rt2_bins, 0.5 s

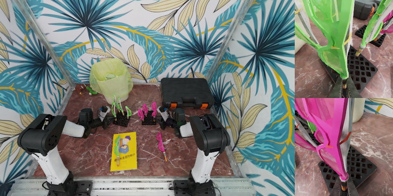R 383 -130 46, 50 78 -38, 80 -58 -14, 10. L 388 146 43, 51 -77 -38, -79 -60 14, 9. Camera -33 -62 793, 62 -2 -79, -1 -100 1

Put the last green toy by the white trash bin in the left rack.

0 124 127 123 132 106 128 255 125 129 124 126 106 128 255
